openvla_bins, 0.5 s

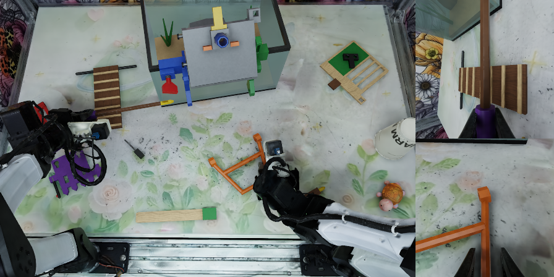R 153 70 851, -13 -47 87, 98 -19 5, 29. L -303 -57 848, 39 -46 80, 13 88 45, 20. Camera 844, -2 -34 -94

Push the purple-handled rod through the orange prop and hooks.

127 126 132 128 128 128 77 128 128 128 128 128 128 0
